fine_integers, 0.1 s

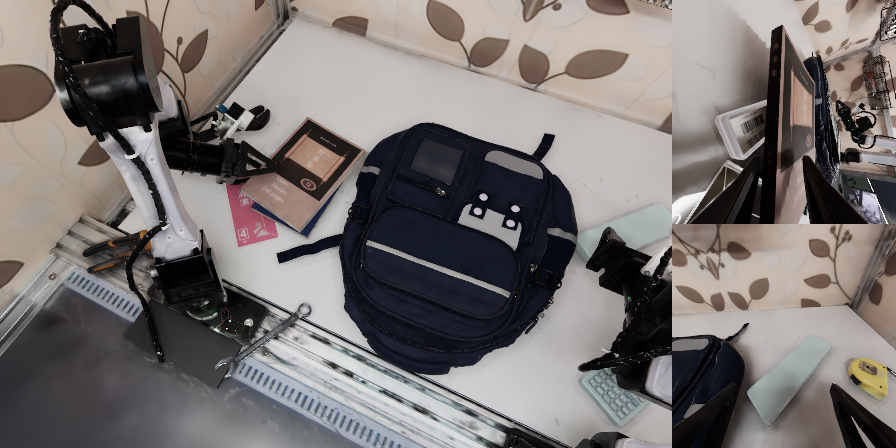R 360 -297 94, 96 5 -28, 3 -100 -8, 93. L 269 340 35, 47 -80 -39, -15 -50 85, 44. Camera -122 2 706, 44 22 -87, 43 -90 0
35967,-29704,9374,-24441,368,-18349,9320,26939,34012,3533,20132,1409,5939,4378

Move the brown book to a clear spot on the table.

35970,-29703,9380,-24439,367,-18351,9320,27207,33877,3843,20197,1226,6196,4360
